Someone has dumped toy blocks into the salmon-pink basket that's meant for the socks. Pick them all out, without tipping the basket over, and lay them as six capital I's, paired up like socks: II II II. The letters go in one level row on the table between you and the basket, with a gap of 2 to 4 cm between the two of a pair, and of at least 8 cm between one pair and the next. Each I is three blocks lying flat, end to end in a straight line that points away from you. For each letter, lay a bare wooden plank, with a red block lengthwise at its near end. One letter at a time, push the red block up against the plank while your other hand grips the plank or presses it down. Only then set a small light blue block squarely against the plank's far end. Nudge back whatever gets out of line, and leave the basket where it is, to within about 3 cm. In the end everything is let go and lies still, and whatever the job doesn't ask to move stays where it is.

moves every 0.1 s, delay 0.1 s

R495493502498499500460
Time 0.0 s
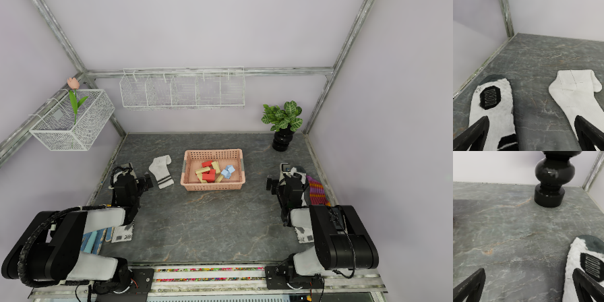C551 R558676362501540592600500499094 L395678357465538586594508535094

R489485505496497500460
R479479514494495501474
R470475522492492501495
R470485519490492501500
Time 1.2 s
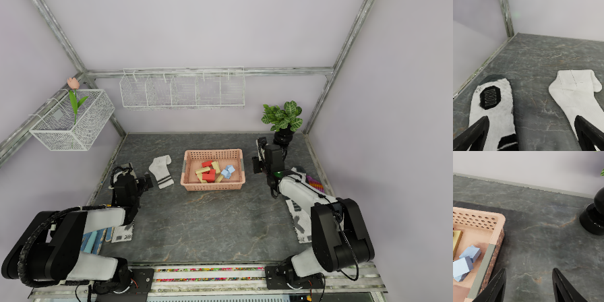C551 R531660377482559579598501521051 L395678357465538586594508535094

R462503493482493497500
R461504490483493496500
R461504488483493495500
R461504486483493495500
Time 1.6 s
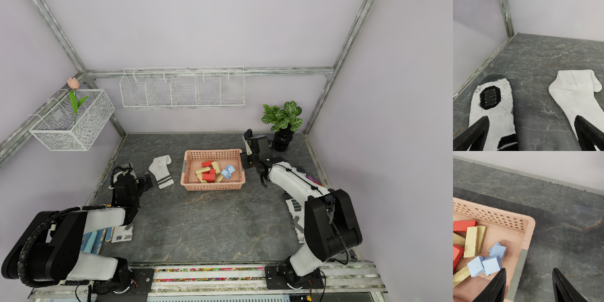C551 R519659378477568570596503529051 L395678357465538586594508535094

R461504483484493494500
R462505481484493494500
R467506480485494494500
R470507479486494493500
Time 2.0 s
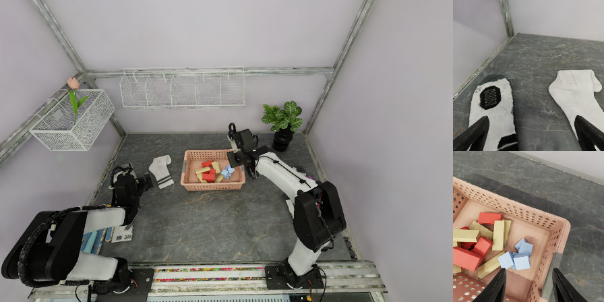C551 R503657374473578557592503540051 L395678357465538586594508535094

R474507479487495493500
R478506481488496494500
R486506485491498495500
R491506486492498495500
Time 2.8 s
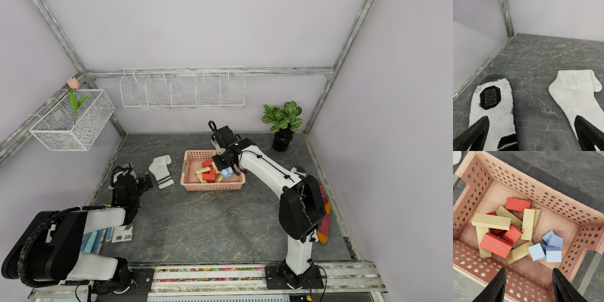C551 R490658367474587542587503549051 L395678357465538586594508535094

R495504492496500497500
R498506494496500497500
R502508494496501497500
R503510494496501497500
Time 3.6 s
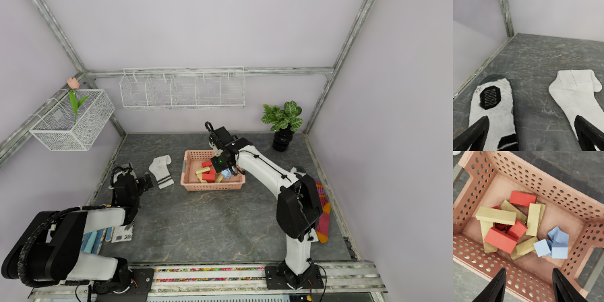C551 R488659365475589538587503550051 L395678357465538586594508535094

R501507496497501498500
R501507496497501498500
R501507496497501498500
R501507496497501498500
R501506496498501498500
R500503497
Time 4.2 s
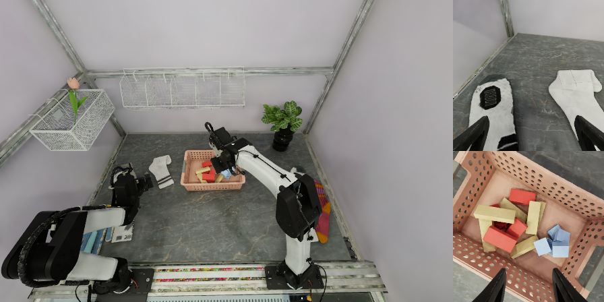C551 R489660365476590537587503549051 L395678357465538586594508535094

hold
hold
hold
hold
R496502509498500500500
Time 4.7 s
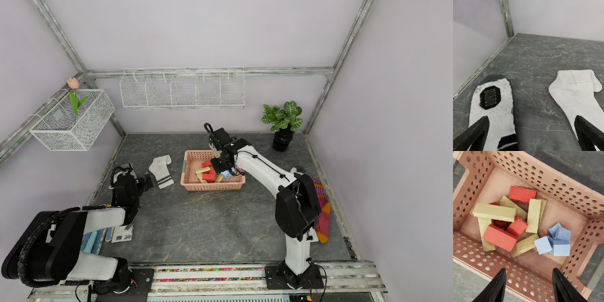C551 R489661364477590536587503549051 L395678357465538586594508535094

R492504518497501500500
R486510530495503501500
R487514532493504501500
R491512524493504501500
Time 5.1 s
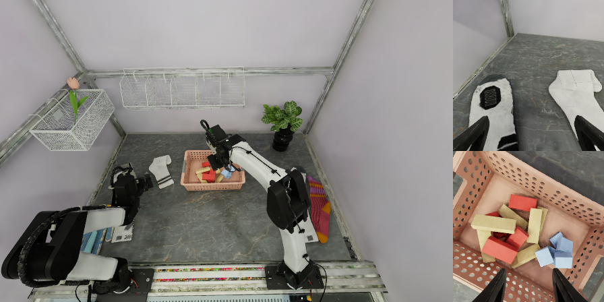C551 R485663369478591535588503548051 L395678357465538586594508535094

R497513518493504501500
R501511514493504501500
R499510514494503502500
R499510513494503502500
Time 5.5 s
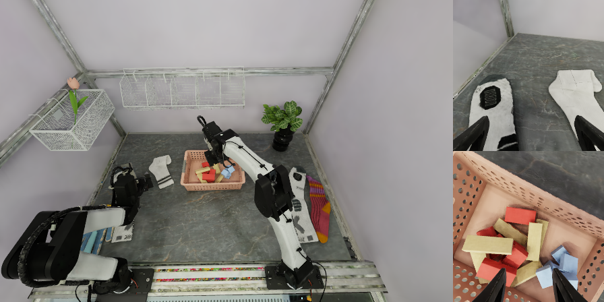C551 R481668378479593531589505545051 L395678357465538586594508535094

R501511509494502502500
R502509506495502502500
R503508505496502502500
R502506506497502502500
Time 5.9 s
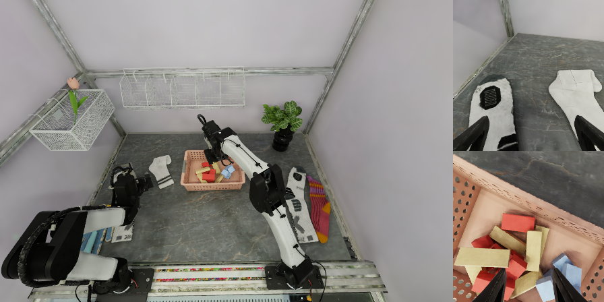C551 R480671381480594528590507542051 L395678357465538586594508535094

R501506508497501502500
R501507508497501502500
R502506506497501502500
R503504502497501501500
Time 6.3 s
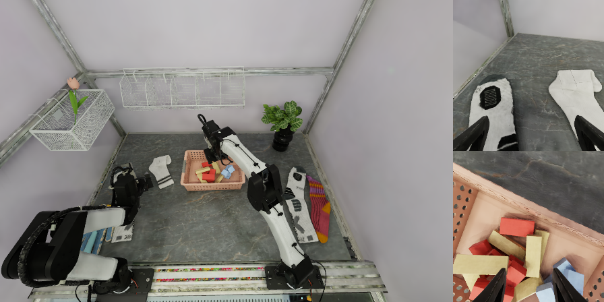C551 R480673383480594527591508541051 L395678357465538586594508535094

R503501501
R502499502
R502500502
R502501502
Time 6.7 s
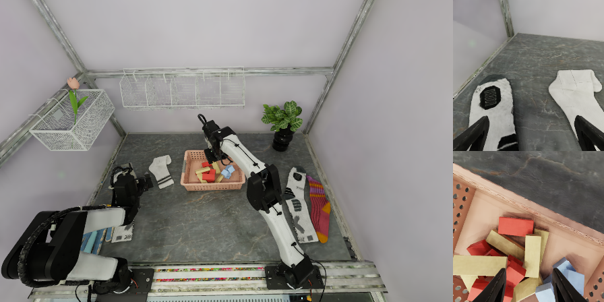C551 R480674383480595526591508541051 L395678357465538586594508535094

R502502502
R502502502
R502502502
R502501502
R502501502
R502501502
R502501502
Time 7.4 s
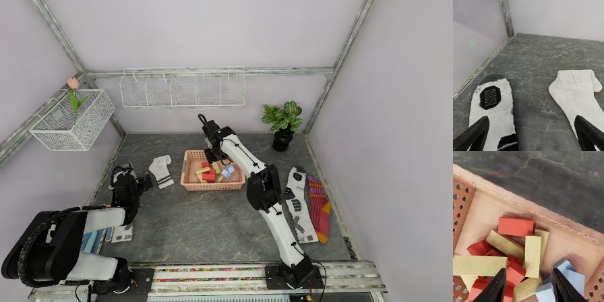C551 R480674383480595526591508541051 L395678357465538586594508535094

R502500502
R502511504501502498493
R503520506502504495493
R503521506502504495500
R504525507502503495500
R502524506501502497500
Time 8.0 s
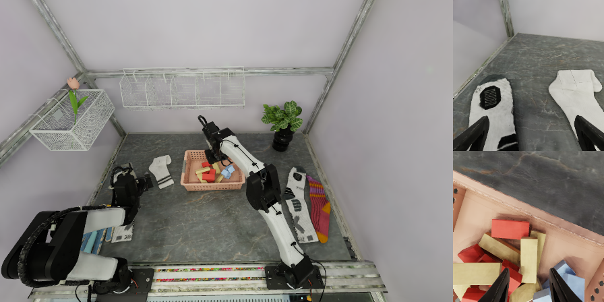C551 R481677384483595527592506538044 L395678357465538586594508535094

R500522505
R499520505
R499516504
R499513504
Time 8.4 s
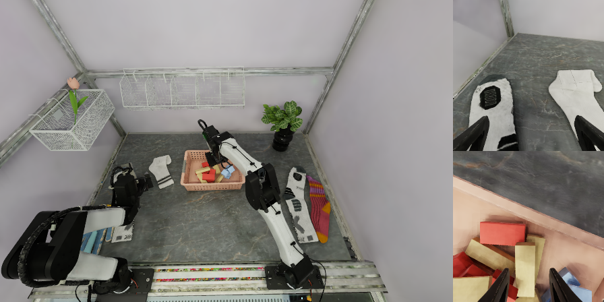C551 R482683385485595527593504537044 L395678357465538586594508535094

R499513504
R500514503
R500516502
R500516502
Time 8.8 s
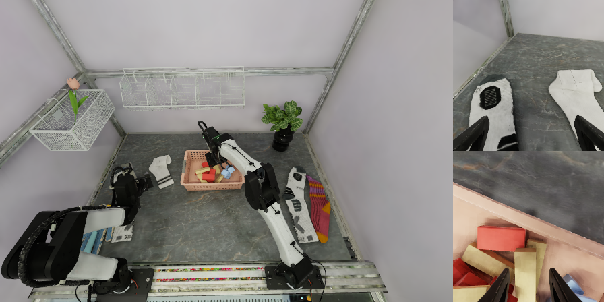C551 R481685385485595528593504537044 L395678357465538586594508535094

R500513502
R501510501
R501507501
R501506500
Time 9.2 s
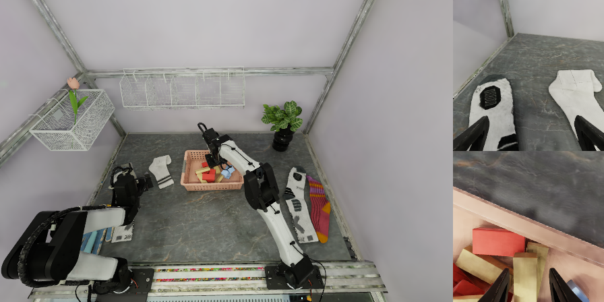C551 R481687386485595528593504537044 L395678357465538586594508535094

R501504501
R501504501
R501504501
R501504501
R501504501
R501504501
R501504500
R501504500
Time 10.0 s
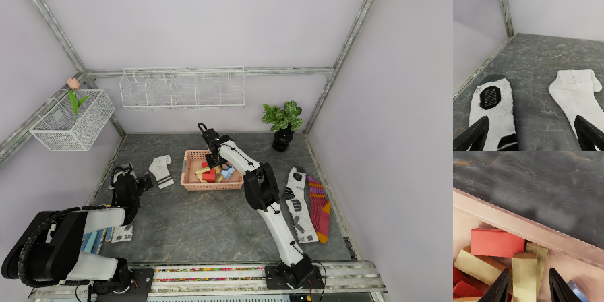C551 R481688386485595528593504537044 L395678357465538586594508535094

R501504499
R500502500
R500502500
R500502499
hold
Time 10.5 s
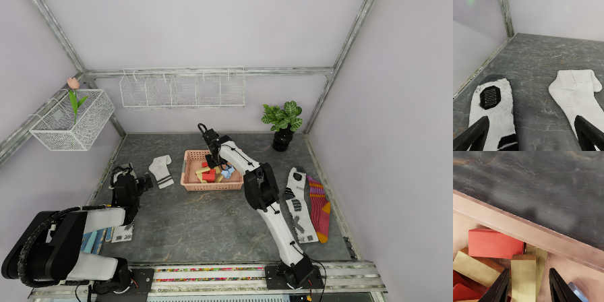C551 R481688386485595528593503537044 L395678357465538586594508535094

hold
hold
R501501499500500499460
R500501499500500499460
R500501499500500500478
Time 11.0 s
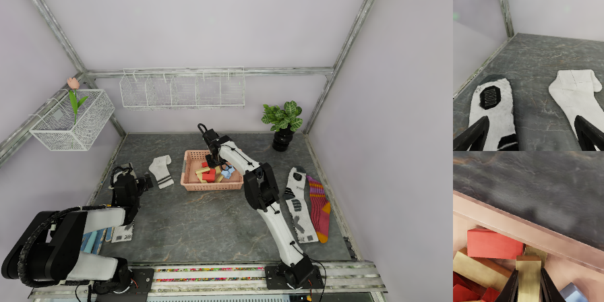C551 R481688386485595528593503537024 L395678357465538586594508535094

R500501499500500500477
R500501499500500500477
R500490498 L504490499499500499500
R500479497 L509480498
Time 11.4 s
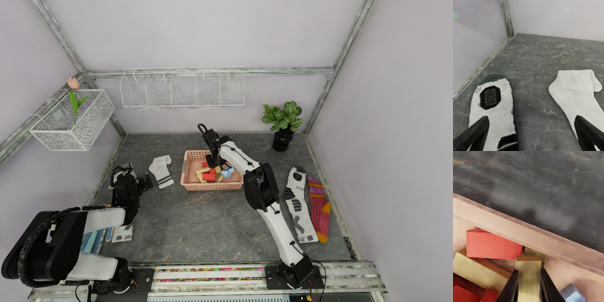C551 R481688386486595528593503537024 L395678356465538586594508535094

R502468494 L518473508497501496500
R503460494 L525469520496502493500
R505464492 L524478522493501492500
R511458487500502500490 L525491520489501492500
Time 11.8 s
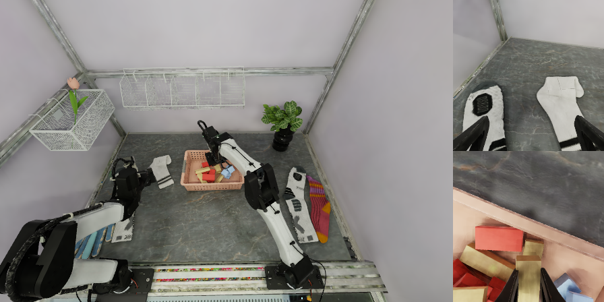C551 R482684386486595528593503537024 L401669361470540586595505531094

R517451483501504501490 L527502518486500492500
R521442480502505501490 L530505520484501492500
R526438477503506502490 L531506519485500492500
R530441476504507503490 L531505518485499492500
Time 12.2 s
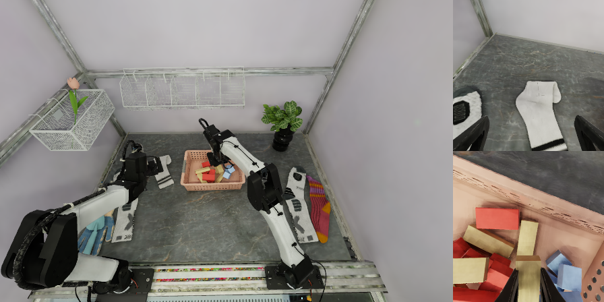C551 R485677380489596525594502534024 L411665369476550583596500528094

R534451472502508502490 L533507517485499492500
R525463482503507502490 L523508510488499495500
R525468484503507503490 L524508507488499495500
R528473479503508502490 L527508506487499495500
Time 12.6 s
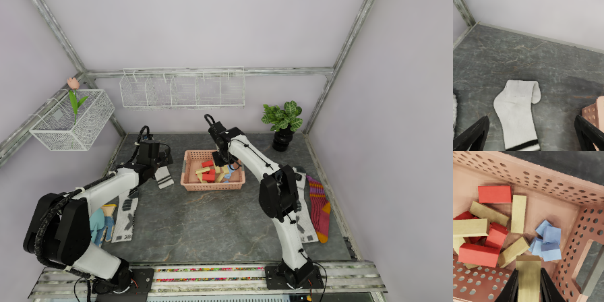C551 R493667372490596525596502529024 L421664375480560577596497528094

R534473472502508502490 L536505512486499494500
R525470482505507503490 L528505508489499495500
R524470483506507504490 L528508502488498496500
R525476480506507504490 L529511498486498496500
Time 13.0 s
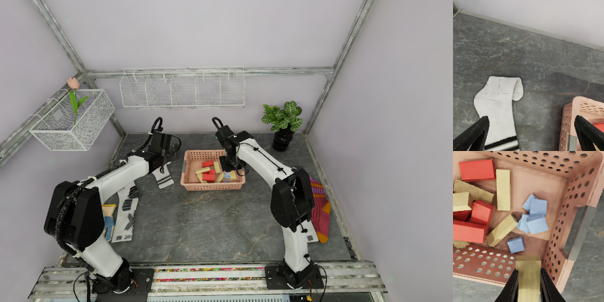C551 R501665364493597523597502523024 L431664380484568571596495527094

R531482471504508502490 L537509502485498496500
R524480480504507502490 L529508499488499497500
R522481482506507503490 L527510494487498497500
R524486479505507503490 L528512490485496498500
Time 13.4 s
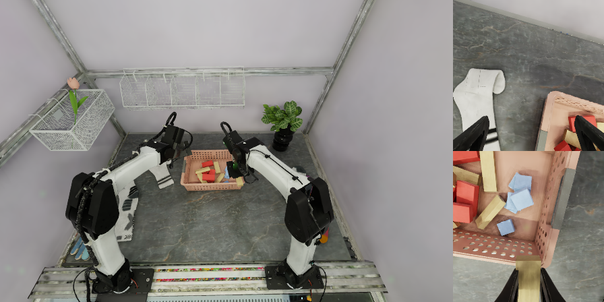C551 R509664355494597524599502517024 L442664382487575564596493527094

R531492469503507502490 L536511492484496498500
R523487479504506502490 L528511490486497499500
R521489481505506503490 L526514482485497500500
R521495479505506503490 L523515478484496501500
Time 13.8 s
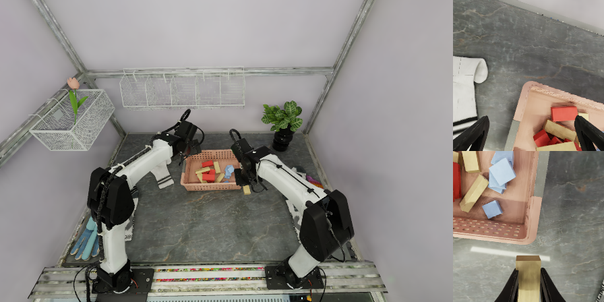C551 R516664347495597524599502512024 L454665382488582556595493529094

R527503471504507502490 L530514479483495501500
R521497480504506502490 L521513481486496502500
R518500484505506502490 L519514476486496503500
R517506484505506502490 L514515472485495504500
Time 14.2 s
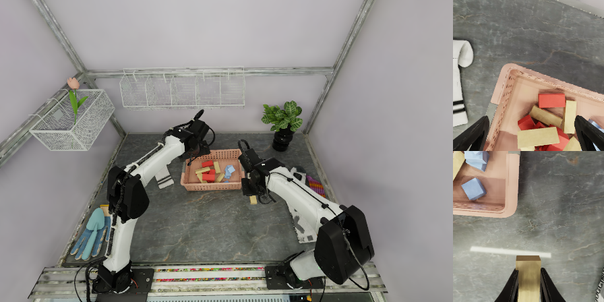C551 R523668338496597523600502507024 L463666380488587549595495532094

R522515477504506502490 L517513474486495504500
R516506485504505502490 L511512478488496504500
R512505492506504503490 L508513475488497504500
R508506497506503503490 L504512475489496504500
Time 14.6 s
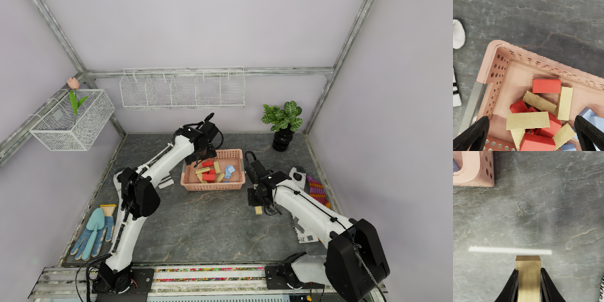C551 R529674330498597523600502502024 L470668375486591539594500534094

R510512493505503502490 L504510478491496504500
R509509495504503502490 L505510480491497504500
R505501500505502502490 L503509484493498504500
R504498503506502502490 L499508488494498504500
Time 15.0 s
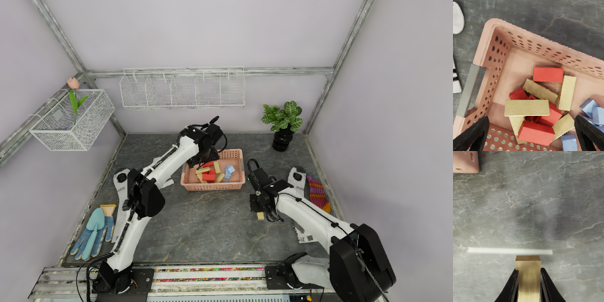C551 R532681326498597523600502500024 L473668371484593534593502536094

R503499503506501502490 L495507490495498504500
R504500501505501502490 L495506493496498503500
R504500501504501501490 L496506493496499503500
R503499503504501501490 L497506494496499503500
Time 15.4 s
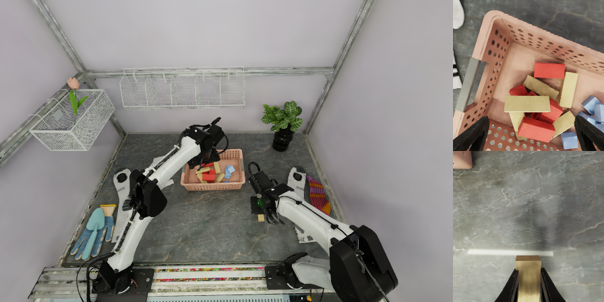C551 R532683326498597524600503500024 L473669369483593532593504537094

R503500503504501502490 L497506494497499503500
R503501502504501501490 L497506494497499503500
R503499501503501501490 L496506494497499503500
R502495503504501501490 L496506494497499503500
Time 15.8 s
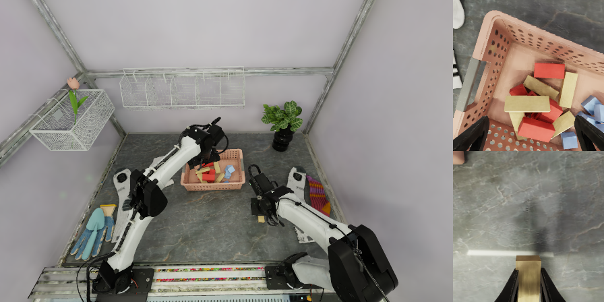C551 R533685325497597525600503499024 L473669369483593532593504537094

R501493504504501501490 L496506494497499503500
R502493503503501501490 L496506494497499503500
R502493502503501501490 L496506494497499503500
R502494502503501501490 L497506494497500503500
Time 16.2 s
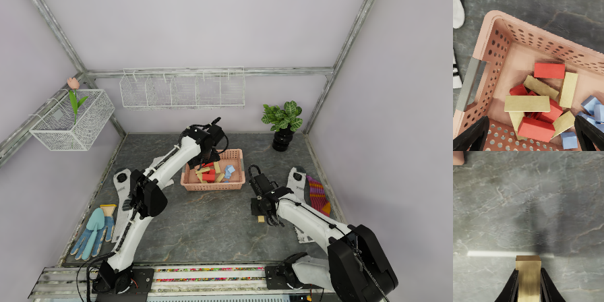C551 R533686325497597525600503499024 L473669369483593532593504538094

R502493502503501501490 L497506495497500503500
R502493502 L498505496498500502500
R502493502 L498505498
R502493502 L499504498
